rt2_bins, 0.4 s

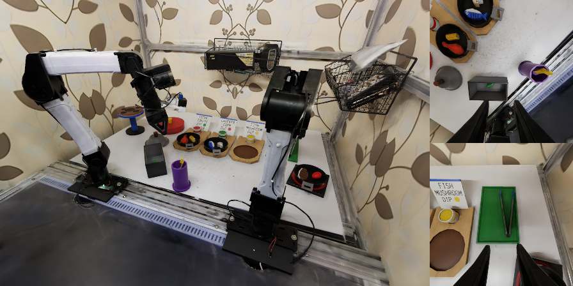R 404 -345 129, 66 -2 -75, -2 -100 1, 42. L 157 104 198, 16 -16 -97, -76 -65 -2, 42. Camera -390 -300 533, 80 29 -52, 34 -94 0

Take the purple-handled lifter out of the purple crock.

0 63 149 164 129 134 131 140 101 71 115 137 153 75 139
